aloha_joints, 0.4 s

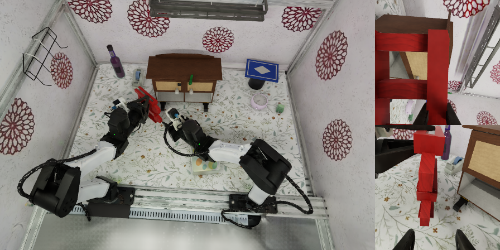R joints 52 99 47 33 4 2, 304 75 146, 64 70 -30, 74 -67 1, 45. L joints -19 72 26 39 2 -93, 365 169 210, 92 -37 -10, 12 1 99, 18. Camera -122 -21 935, 46 1 -89, 5 -100 1
[-0.326, 1.258, 0.456, 0.685, 0.038, -1.619, 0.19, 0.910, 1.730, 0.812, 0.574, 0.076, 0.037, 0.48]

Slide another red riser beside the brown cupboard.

[-0.329, 1.266, 0.447, 0.776, 0.025, -1.622, 0.05, 0.934, 1.762, 0.857, 0.554, 0.100, 0.051, 0.47]
